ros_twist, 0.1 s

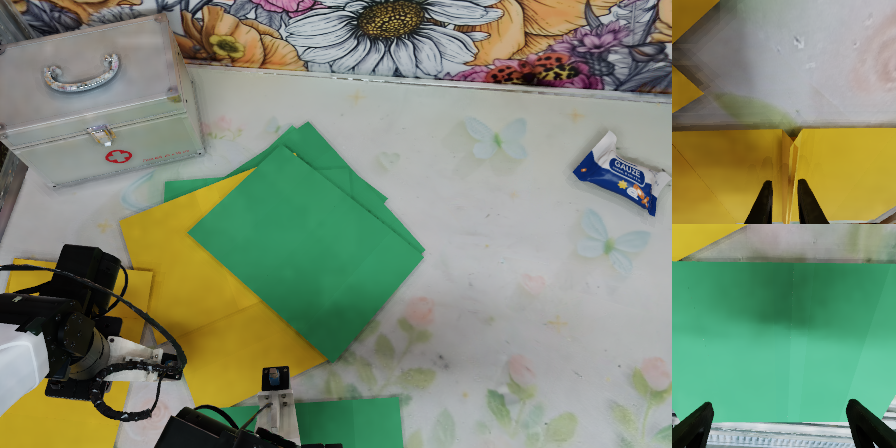R 123 64 74, -1 0 -100, 14 -99 0, 94. L 239 335 33, -1 22 -97, -100 1 1, 20. Camera 149 3 772, 40 3 -92, 8 -100 0

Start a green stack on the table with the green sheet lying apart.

right_twist: {linear: {x: 0.000, y: 0.000, z: 0.003}, angular: {x: 0.00, y: 0.00, z: 0.00}}
right_gripper: {position: 0.094}
left_twist: {linear: {x: -0.001, y: 0.000, z: 0.017}, angular: {x: 0.00, y: 0.00, z: 0.00}}
left_gripper: {position: 0.040}
